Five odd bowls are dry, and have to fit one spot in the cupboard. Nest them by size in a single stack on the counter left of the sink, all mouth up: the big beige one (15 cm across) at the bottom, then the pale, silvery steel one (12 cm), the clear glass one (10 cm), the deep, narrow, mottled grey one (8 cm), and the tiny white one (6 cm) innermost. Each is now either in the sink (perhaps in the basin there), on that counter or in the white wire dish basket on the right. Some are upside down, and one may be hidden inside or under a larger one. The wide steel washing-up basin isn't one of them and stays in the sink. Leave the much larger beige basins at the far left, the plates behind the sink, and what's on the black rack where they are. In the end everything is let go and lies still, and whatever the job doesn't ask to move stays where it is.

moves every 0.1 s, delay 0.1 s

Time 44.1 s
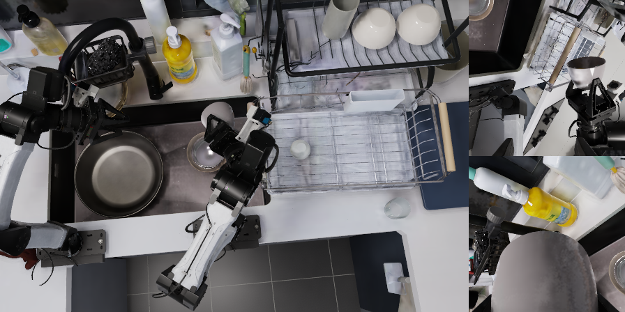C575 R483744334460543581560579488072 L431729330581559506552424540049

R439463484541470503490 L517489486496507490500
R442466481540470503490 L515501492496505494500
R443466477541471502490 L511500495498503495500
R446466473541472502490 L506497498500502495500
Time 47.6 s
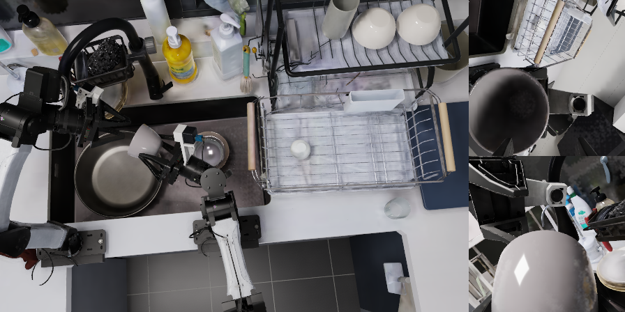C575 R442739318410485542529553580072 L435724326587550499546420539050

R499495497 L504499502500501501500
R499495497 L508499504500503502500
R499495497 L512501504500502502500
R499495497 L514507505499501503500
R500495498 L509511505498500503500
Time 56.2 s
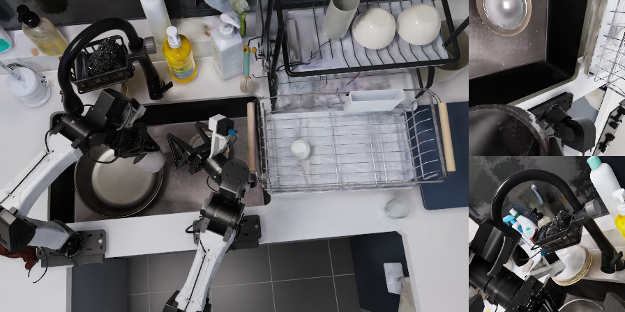C575 R466729326434508575561564547093 L445768325559581496581442506009

R534528505460517502500 L516578519523512524492
R537527501461517502495 L521576523524510525492
R537526497462517502495 L524574526525509525492
R543526495463518501493 L531567532526506524492
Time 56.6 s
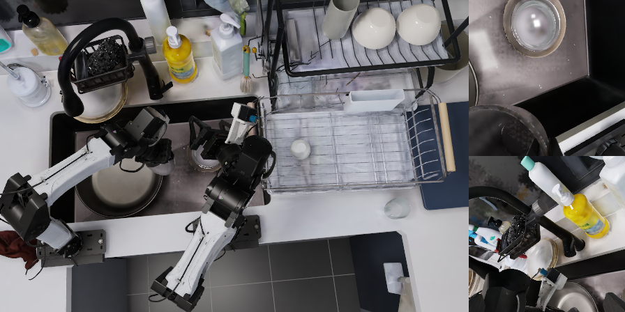C575 R481730332453534581569572510091 L452792326537593505592464484009

R546524494464518500500 L535561536527503524492
R554524495466518500500 L544546544528499521492
R559524495468519499500 L552532550530496517492
R563526496471519499500 L546525547527494514492
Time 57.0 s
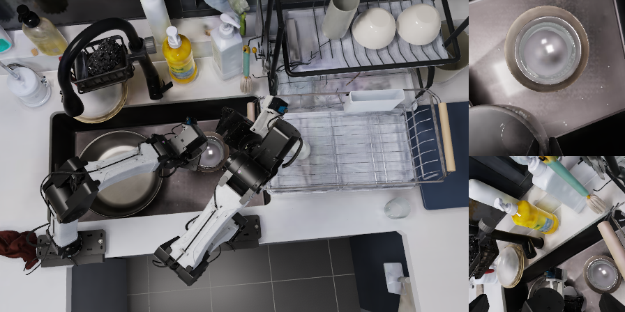C575 R500733334474559576570566473086 L466812332516596523595491472009

R563525497473518499500 L536526541523492513492
R560531496473517499500 L520532530517492512492
R558536496472517499500 L509538522513493512493
R548551494469517501500 L498536513509495510493
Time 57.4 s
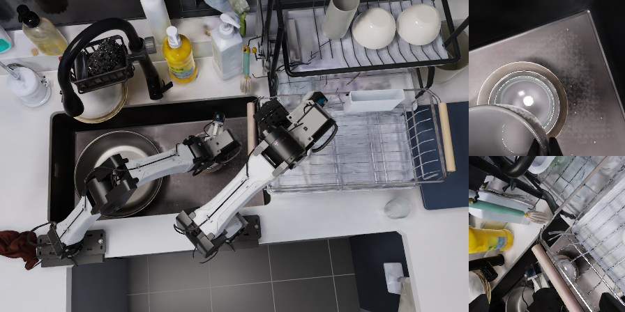C575 R524739336492578562565551444086 L482820343509590543597503474009

R540560492466518503500 L495532508506496508492
R527569490465517505500 L494519506505497506492
R519574490465516506500 L496511507505498504492
R510577489466515506500 L497506506504498503492
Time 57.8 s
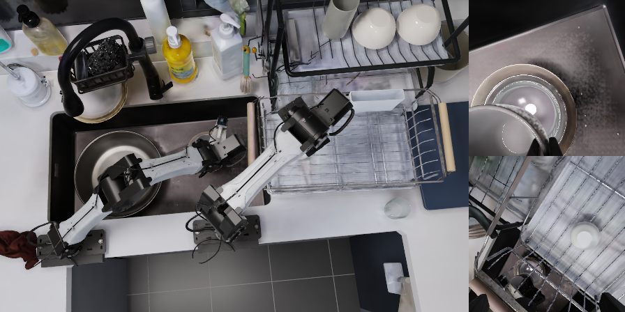C575 R538756336502593536556529422086 L482828344503589546597509477009

R506578488467515507500 L497506505504498503492
R503570488473513506500 L496506504503498503492
R501562488479511505500 L495507504503499504492
R497549488486508505500 L495508503503499504492
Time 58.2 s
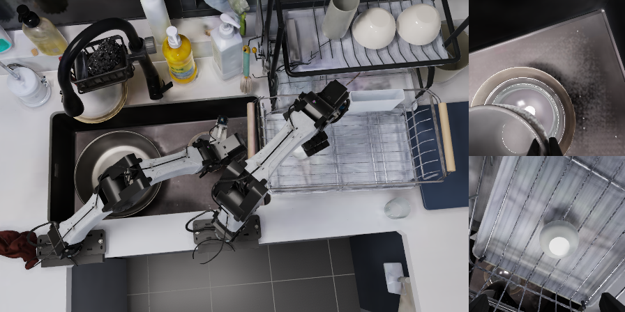C575 R543777335501600509547507412086 L483827344503588547597508477009

R493538490490506505500 L495508504503499504492
R491526492493504505500 L495508504503499504493
R489518492494503506500 L495508503503499504492
R487514491494503506500 L495508504503499504493
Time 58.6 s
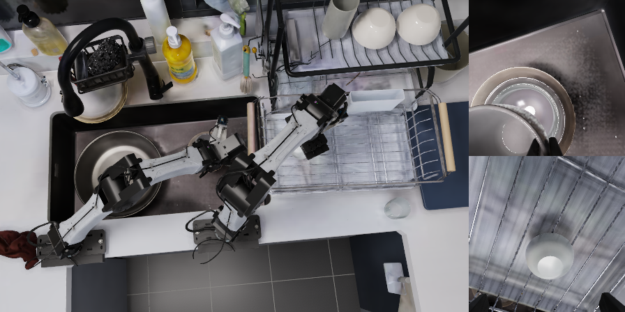C575 R545785335503600504544502410086 L483827344503588547597508477009

R485514490494503507500 L495508503503499504493
R484514489493503508500 L495508503503499504493
R483513489493502508500 L495508503503499504493
R483513489493502508500 L495508503503499504493
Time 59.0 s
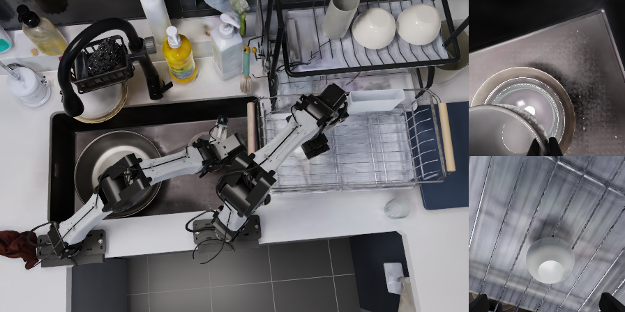C575 R545785335504600504543502410086 L483827344503588547597508477009

R484513489493502508500 L495508503503499504492
R484512488493502508500 L495507503502499504493
R484513488493502508500 L496506502502499503492
R484513488493502508500 L497502502
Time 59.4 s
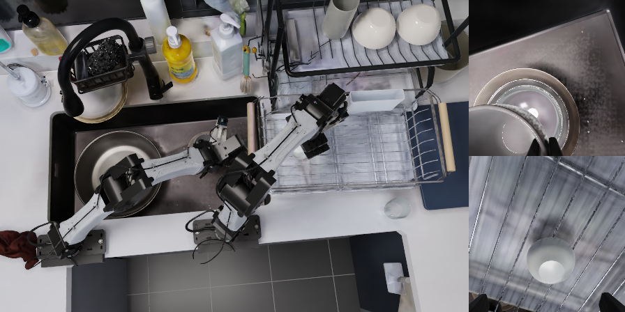C575 R545785335504600504543502410086 L482829345501588548597511478009

R484513488493502508500 L498500501
R484513488493502509500
R483513488493502509500
R485511489494502508500
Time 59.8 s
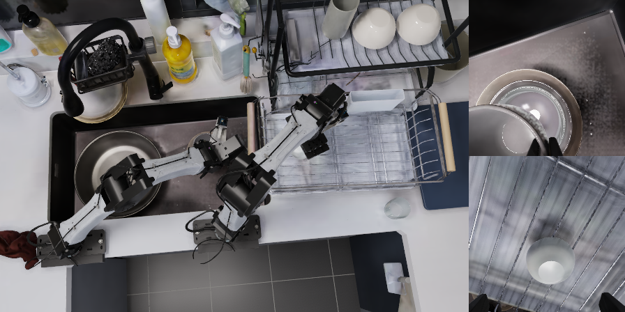C575 R545786335504600504543502410086 L481829345500587549597512479009

R485510490494502507500
R486509491495502507500
R486509491495502507500
R486509490495502507500
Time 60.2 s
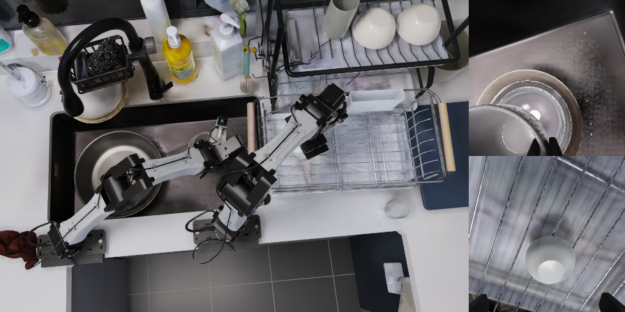C575 R545786335504600503543501410086 L481829345500587549597512479009

R486509491495502507500
R487508491495501507500
R487508491495501507500
R487508491495501507500
R487508491495501507500
R487508491495501507500
R486517489495501507500 L500507500
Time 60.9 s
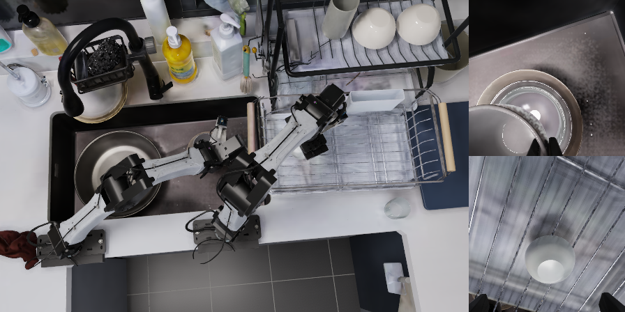C575 R545787335503600503542501409086 L481829345500587550597512479009

R485526488496501506500 L501513499502500500493
R491532491497501505500 L501524499
R500531498 L500532499
R505525504 L498538499
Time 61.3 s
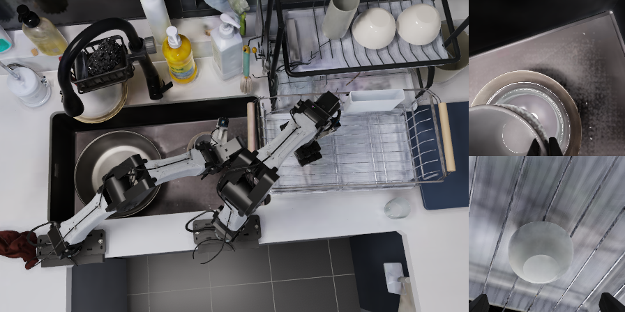C575 R540794330497600497542498409086 L482832345500586551597512479009

R505522505 L497539500
R504515505 L498531500
R505510505 L499524501
R503506503 L499516502
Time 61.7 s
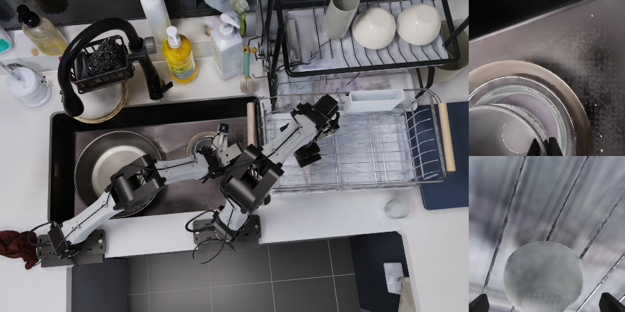C575 R542800332498600498542499409086 L482844345499586550597513479009

R501504501 L500514501
R500503500 L499510501
R499503499 L498507500
R499503499 L498504500
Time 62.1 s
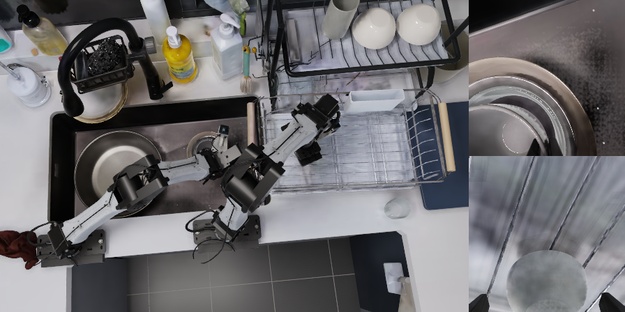C575 R542801332499600499542499409086 L482847345500586551597512479009

R499503499 L498502501
R499503499 L498502501
R499503499 L498502500
R499502499 L497503500
R499502498 L497503500
